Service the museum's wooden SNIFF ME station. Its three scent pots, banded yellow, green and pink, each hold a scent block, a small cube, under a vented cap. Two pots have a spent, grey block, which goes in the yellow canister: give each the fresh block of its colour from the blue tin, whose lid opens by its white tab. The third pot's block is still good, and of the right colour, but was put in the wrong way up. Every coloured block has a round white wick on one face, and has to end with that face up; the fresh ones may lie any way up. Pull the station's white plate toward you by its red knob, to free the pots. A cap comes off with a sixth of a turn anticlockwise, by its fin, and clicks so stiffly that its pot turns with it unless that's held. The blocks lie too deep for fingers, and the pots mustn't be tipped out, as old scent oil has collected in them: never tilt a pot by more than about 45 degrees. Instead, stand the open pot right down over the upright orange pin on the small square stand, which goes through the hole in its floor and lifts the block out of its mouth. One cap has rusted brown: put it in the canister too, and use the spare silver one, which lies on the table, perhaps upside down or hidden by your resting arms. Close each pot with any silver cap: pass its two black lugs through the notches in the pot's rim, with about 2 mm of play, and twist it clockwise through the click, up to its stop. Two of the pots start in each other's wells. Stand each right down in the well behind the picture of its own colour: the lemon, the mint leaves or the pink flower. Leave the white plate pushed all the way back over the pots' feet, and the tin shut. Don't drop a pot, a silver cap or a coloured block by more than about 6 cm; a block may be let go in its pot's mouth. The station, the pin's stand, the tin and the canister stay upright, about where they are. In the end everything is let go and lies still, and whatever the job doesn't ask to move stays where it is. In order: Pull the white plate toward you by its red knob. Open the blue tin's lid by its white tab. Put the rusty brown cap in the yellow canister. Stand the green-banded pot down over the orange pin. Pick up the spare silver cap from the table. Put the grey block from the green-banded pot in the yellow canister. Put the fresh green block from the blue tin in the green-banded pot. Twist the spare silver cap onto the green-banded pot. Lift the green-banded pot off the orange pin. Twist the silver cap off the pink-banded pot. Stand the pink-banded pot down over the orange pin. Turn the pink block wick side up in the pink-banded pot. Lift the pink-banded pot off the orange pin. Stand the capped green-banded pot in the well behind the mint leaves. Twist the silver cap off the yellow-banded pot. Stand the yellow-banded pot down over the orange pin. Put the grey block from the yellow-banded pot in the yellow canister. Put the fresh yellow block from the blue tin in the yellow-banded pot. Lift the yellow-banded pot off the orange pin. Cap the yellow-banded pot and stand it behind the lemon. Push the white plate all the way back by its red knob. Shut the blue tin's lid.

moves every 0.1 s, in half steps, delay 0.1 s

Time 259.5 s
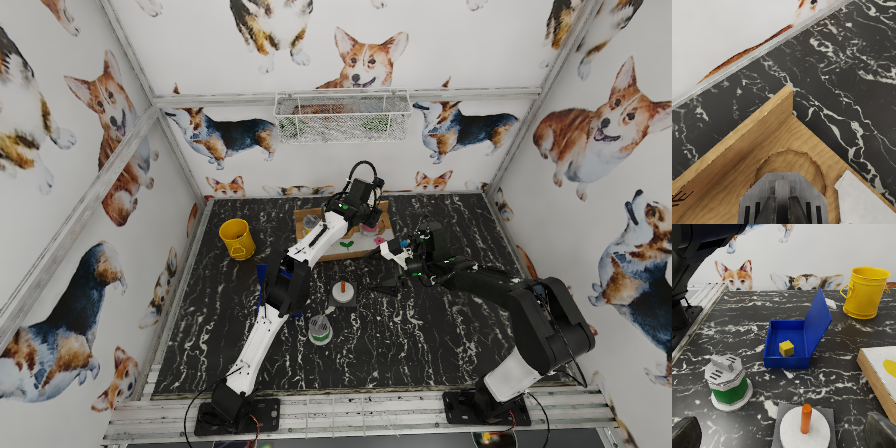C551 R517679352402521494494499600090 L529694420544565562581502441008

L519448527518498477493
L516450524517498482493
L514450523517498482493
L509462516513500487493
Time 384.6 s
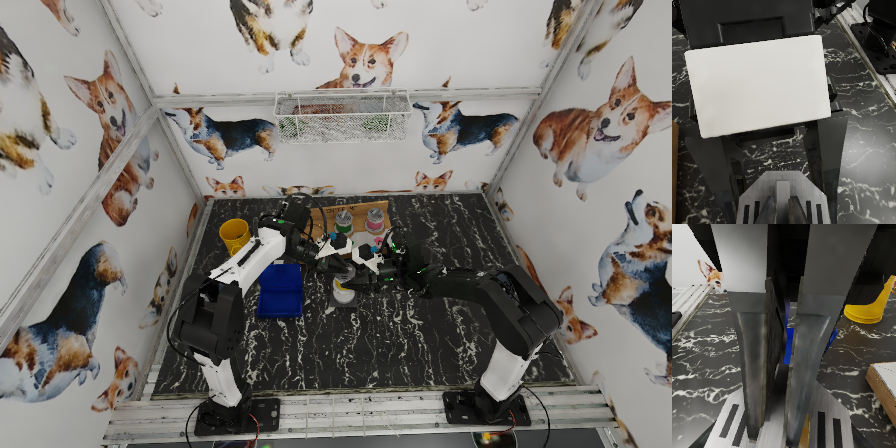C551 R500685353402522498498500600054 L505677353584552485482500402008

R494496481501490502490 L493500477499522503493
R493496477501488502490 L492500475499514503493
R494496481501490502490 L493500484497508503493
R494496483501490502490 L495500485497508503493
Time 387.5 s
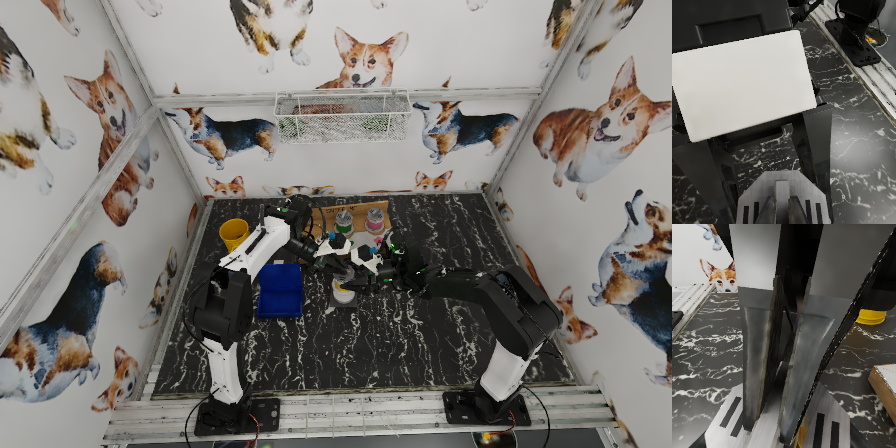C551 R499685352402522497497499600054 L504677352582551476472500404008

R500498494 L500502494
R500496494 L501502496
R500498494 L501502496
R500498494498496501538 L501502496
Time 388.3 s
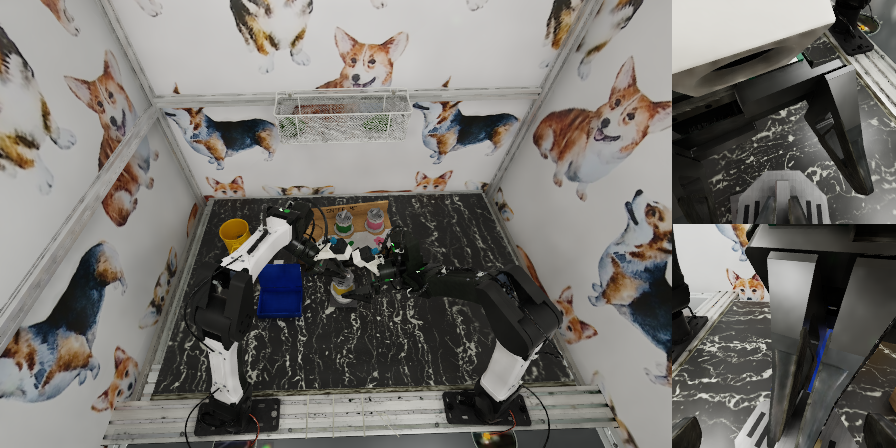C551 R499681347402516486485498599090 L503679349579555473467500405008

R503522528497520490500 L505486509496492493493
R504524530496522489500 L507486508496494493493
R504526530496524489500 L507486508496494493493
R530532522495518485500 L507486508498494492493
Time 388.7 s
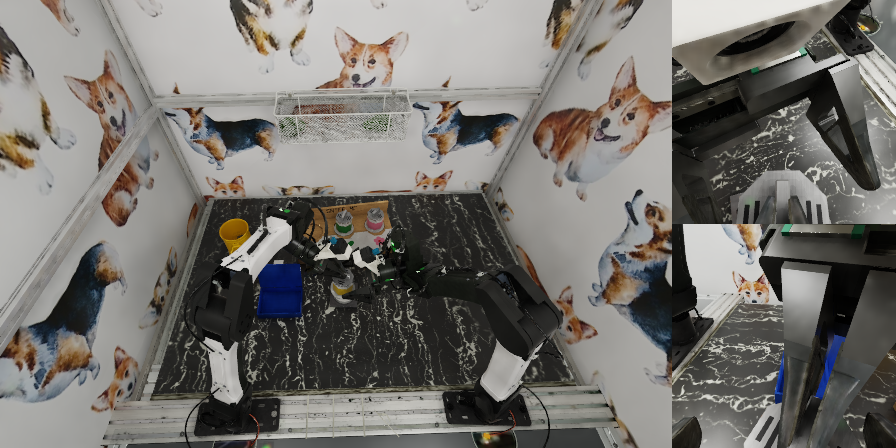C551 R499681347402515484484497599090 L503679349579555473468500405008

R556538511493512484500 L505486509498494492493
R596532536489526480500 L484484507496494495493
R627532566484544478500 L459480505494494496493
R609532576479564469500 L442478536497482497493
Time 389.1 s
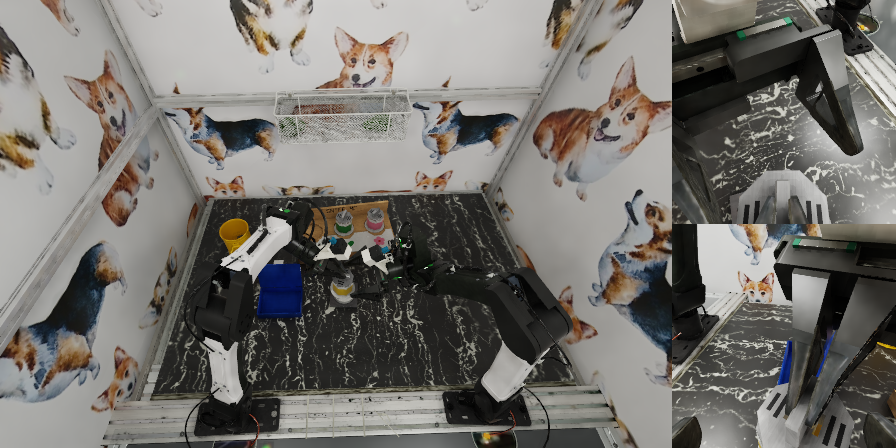C551 R509678350402515487486495599090 L501679349579555473467500405008

R576532572474576464500 L434478570501470497493
R550550570467592458500 L440478614504450501493
R552570582461608452500 L447480641503434503493
R559588592456622449500 L453482667499418504493
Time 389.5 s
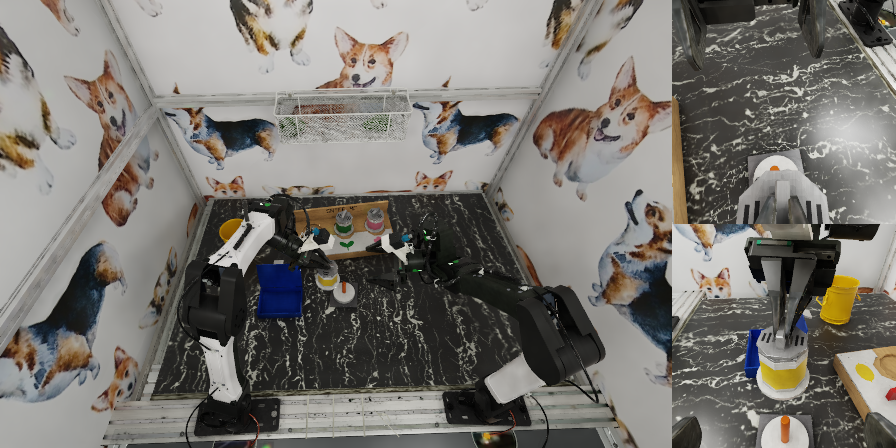C551 R517673357404524514514499599090 L490679361581557488486499401008

R570594599456628449500 L455476685499406504493
R579590600460630450500 L452474694499398504493
R588584602467630450500 L449472698499394503493
R577560593476614457500 L447472698501394502493
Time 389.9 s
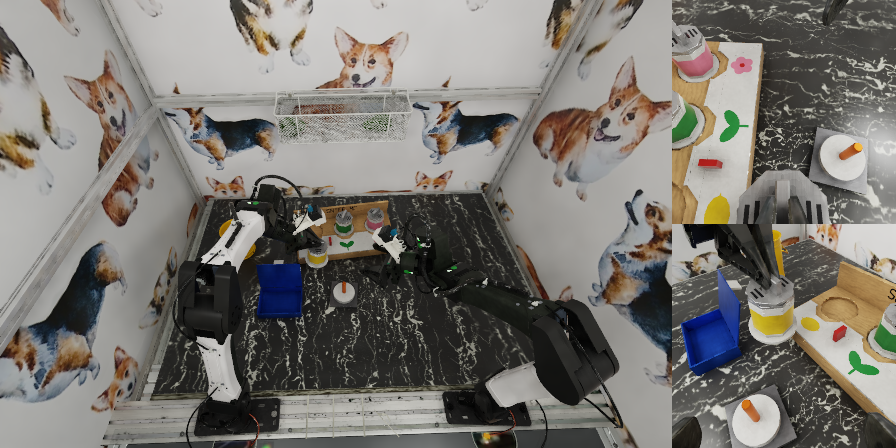C551 R518679364420542543550506586090 L484680380576563515522496403008

R565540584484596465500 L445468699503396501493
R562546566488574470500 L454456694514410498493
R564554547488556475500 L465442684523422494493
R561554533491546478500 L478458633525446492493
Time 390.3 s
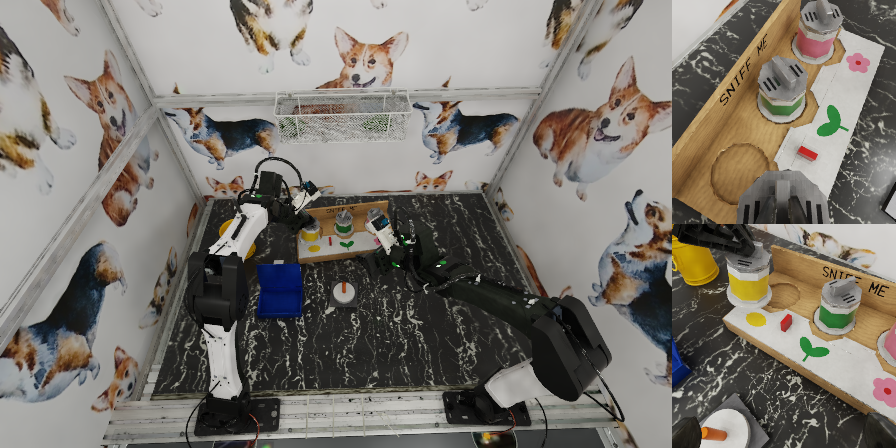C551 R520679372441552562574504567090 L477683407556570544564497424008

R555546528492538482500 L486478587520462491493
R550540526494534483500 L495490550518476490493
R546540525495532485500 L501498535518484490493
R546538525495532485500 L504502530518488490493
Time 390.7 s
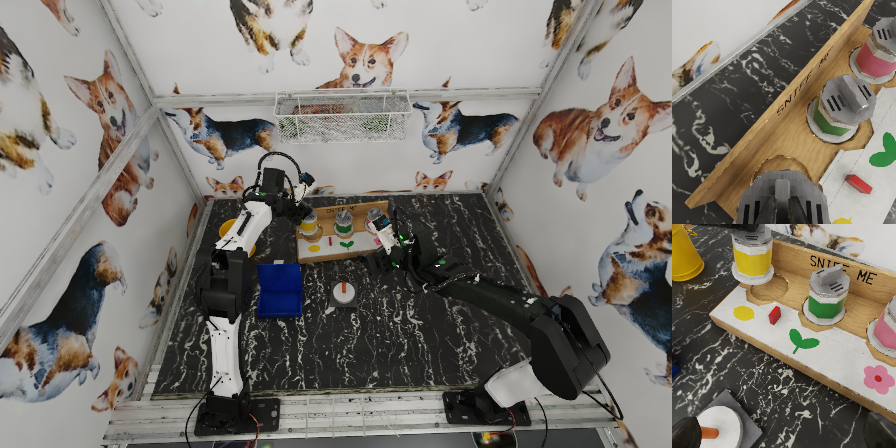C551 R521680373444554563576504565090 L475687413550570551573498432008

R546538525495530485500 L502496531520490491493
R546538525497530484500 L504490530520490491493
R546538525497530484500 L503490528520492491493
R546538525497530484500 L504478530520492489493
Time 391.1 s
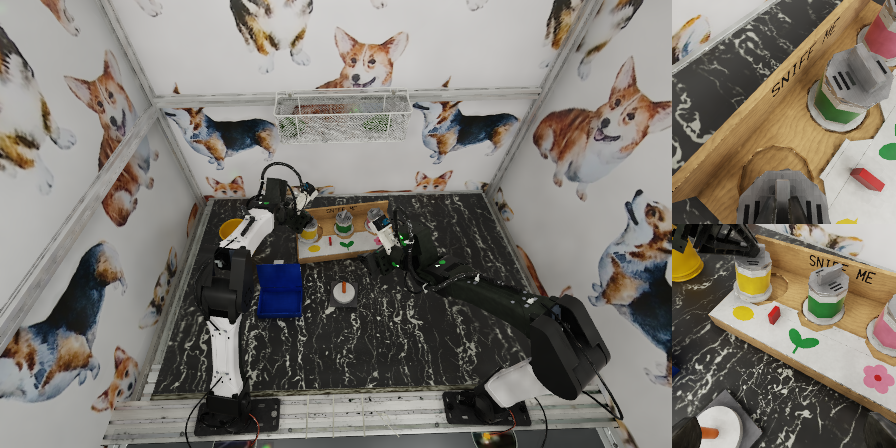C551 R521680373444554563576505565090 L475694412549570551574498432008

R546538525497530484500 L503472528518492490493
R546538525497530484500 L501470523514492491493
R543536522497528484500 L502470520512492492493
R540530519498526486500 L502470520512492492493
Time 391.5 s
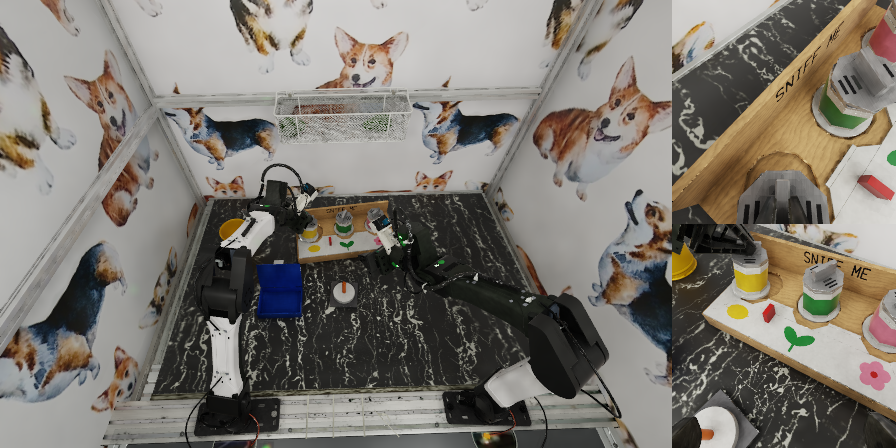C551 R522682374446555564578504562090 L475695413550569553574499432008

R534522514498522488500 L502470520512492492493
R532516513501518489500 L502470520512492492493
R529514512501516489500 L502470520512492492493
R527514512501516489500 L502470520512492492493
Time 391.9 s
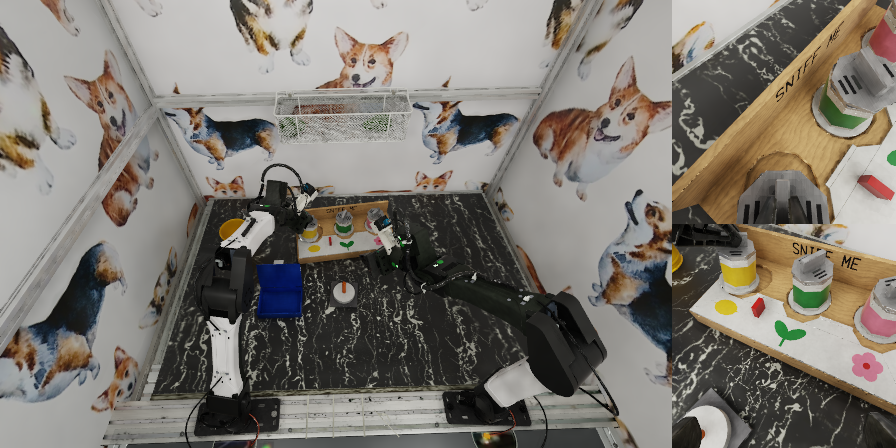C551 R523683374449557565580504559090 L475695413550569553574499433008

R527514512501516489500 L502470520512494492493
R527512512501514491500 L501470516511496494493
R525512513503514491500 L501470515511498496493
R525510513503514491500 L501470515511498496493
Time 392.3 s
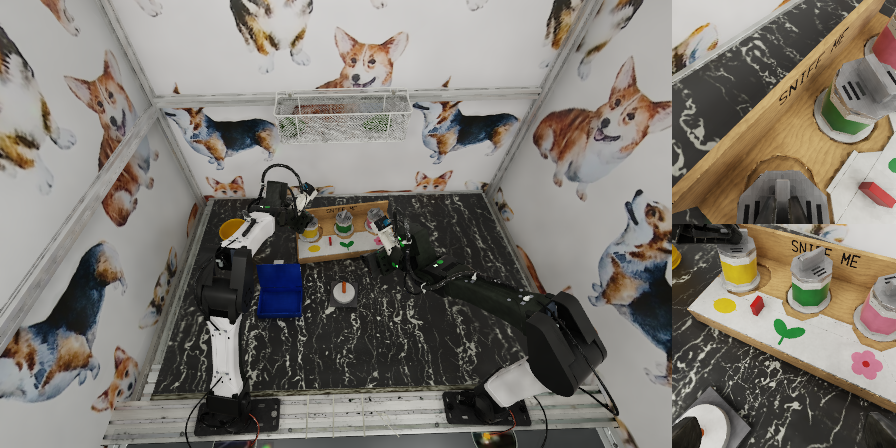C551 R524684374450557565581504559090 L475695414550568554575497434008

R525510513503514491500 L501470515512498498493
R525512513503514491500 L501470515512498498493
R525512513503514491500 L500472513510500499493
R525512513503514491500 L500470513510500499493
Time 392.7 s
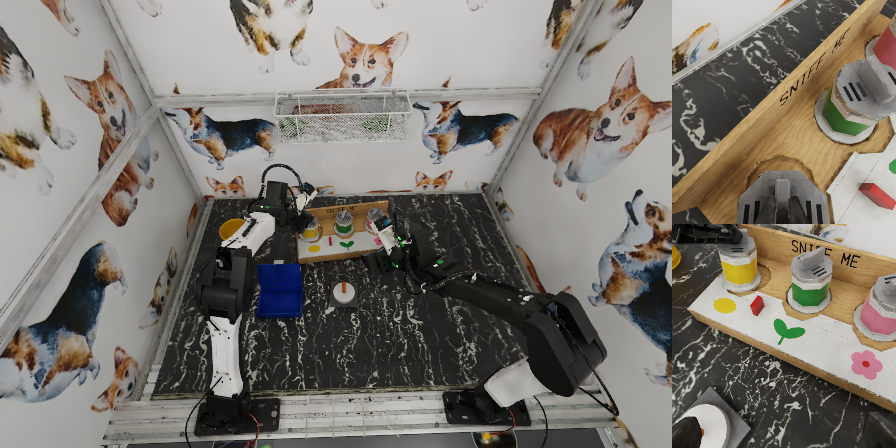C551 R524684374450557565581504559090 L475695414550567555576497435008

R525510513503514491500 L500470513512500498493
R525512513503514491500 L500470513512500498493
R523510512501514491500 L500470513510500499493
R522510510502512493500 L500470513510500499493
R522510510502512493500 L500470513510500499493
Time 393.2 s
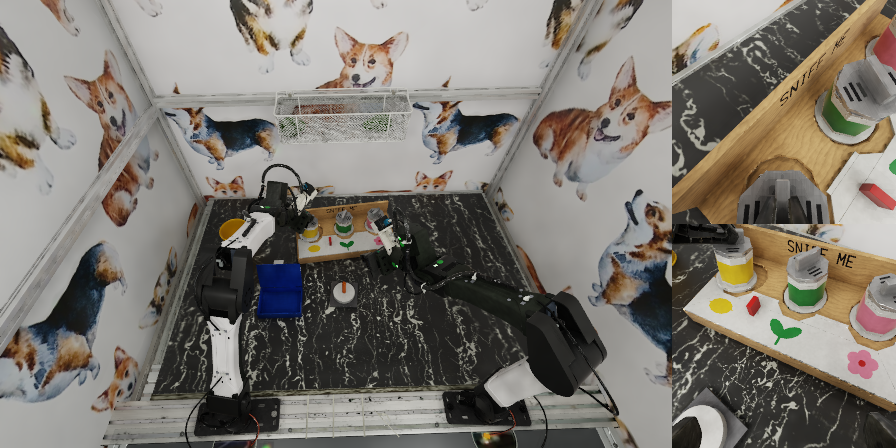C551 R524684375451557566581503558090 L475695414550567555576497435008

R520510510502512493500 L500470513510500499493
R520510508502512493500 L500470513510500499493
R520510508502512493500 L500470513510500499493
R520510508502510493500 L500472513510500499493
R520510508502510493500 L500472513510500499493
R520510508502510493500 L500472513510500499493
R520510508502510493500 L500472513510500499493
R520510508502510493500 L501480515512500498493
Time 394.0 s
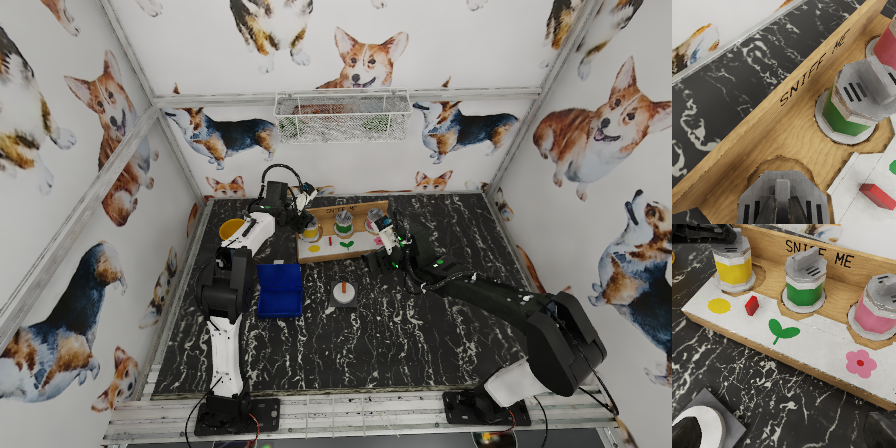C551 R524684375452557566582503558090 L475695414550567555576498435008

R520510508502510493500 L502488514512500498493
R517510507500510494500 L502500512508500499493
R512506505501506496500 L502514506
R508504504 L500530500
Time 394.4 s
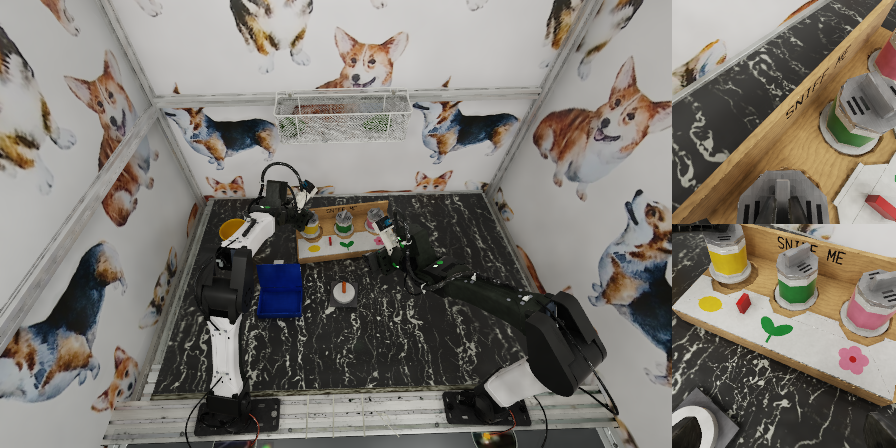C551 R526685375455558568583500555090 L476692416550564559576501435008

R505502503 L501542496496500501493
R504502501 L500540494
R503504501 L501534496
R503502501 L508524504501500496493
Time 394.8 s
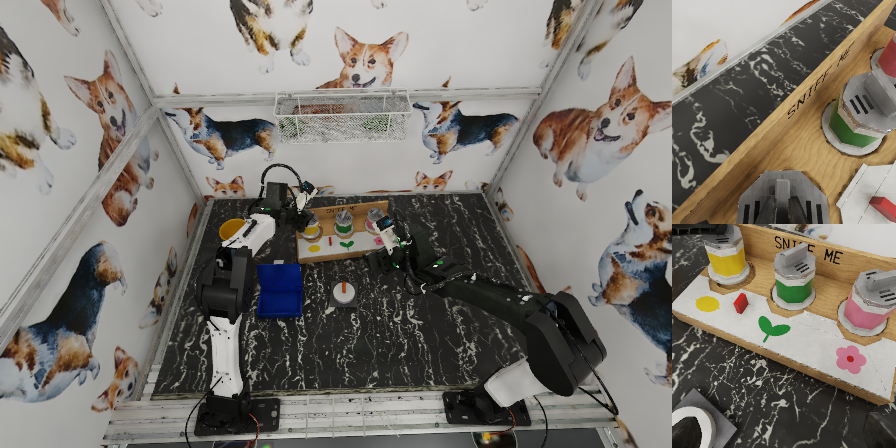C551 R526685375455558568584500555090 L476694416550563559576501435008

R503504501 L512516511508500491493
R503502501 L509516508509500489493
L505514503511502488493
L498520492507502489493
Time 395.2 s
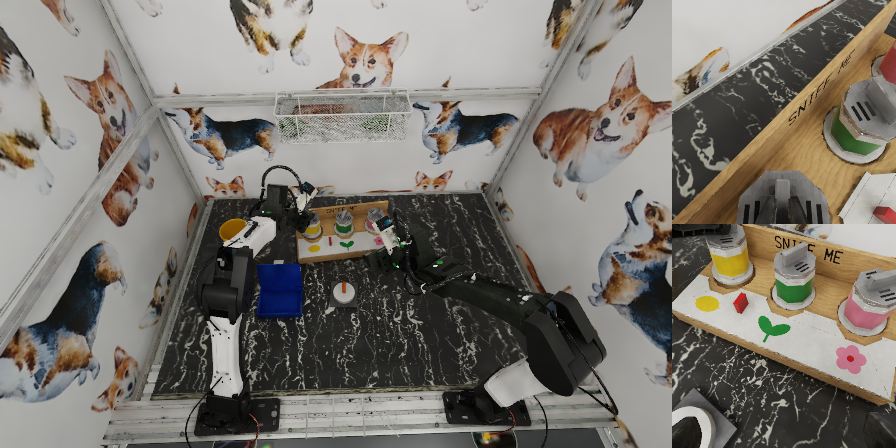C551 R526685375455558568584500555090 L477694417552560562576501435008

L493526485505500490493
L496526487500500494493
L497524490
L498524492495500497493
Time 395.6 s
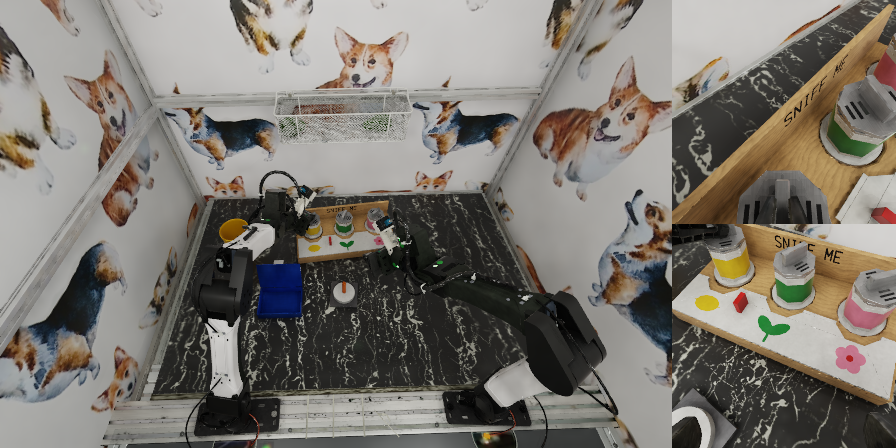C551 R526685376456558568584500555090 L477694416554554564576502435008

L498524492493500498493
L498524492493500498493
L498524492493500498493
L498524492493500498493
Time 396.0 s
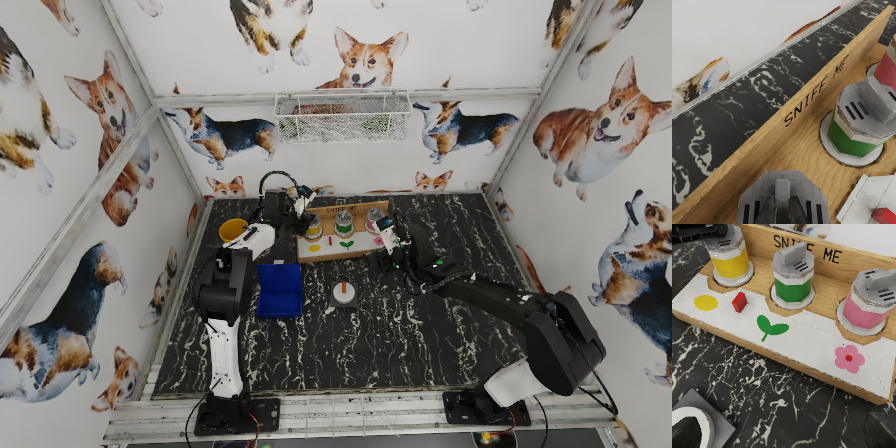C551 R526685376456558568584500555090 L477694416554554565576502435008

L498524492493500498493
L498524492493500498493
L498524492493500498493
L498524492493500498493
L498522492494500500493
L498522492494500500493
L498522492494500500493
